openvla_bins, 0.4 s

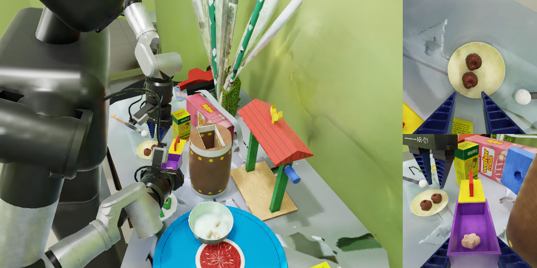R -101 111 1031, 15 -30 94, 99 11 -12, 52. L -164 15 1161, -16 86 49, -77 -42 48, 37. Camera 851, 0 -75 -67

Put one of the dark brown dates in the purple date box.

128 128 128 128 128 128 27 126 138 135 128 128 128 90
